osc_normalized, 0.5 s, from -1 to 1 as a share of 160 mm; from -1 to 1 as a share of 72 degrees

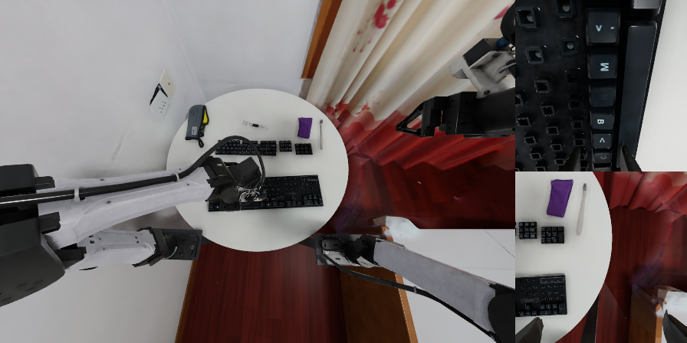R 273 -352 315, 46 2 -89, 2 -100 -1, 92. L 161 94 35, 0 1 -100, -100 -8 -1, 29. Camera 54 -3 573, 38 2 -92, 3 -100 -1

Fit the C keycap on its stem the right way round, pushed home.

[0.000, 0.000, 0.000, 0.000, 0.000, 0.000, -1.00, 0.001, 0.003, 0.005, 0.002, -0.001, 0.001, 0.37]
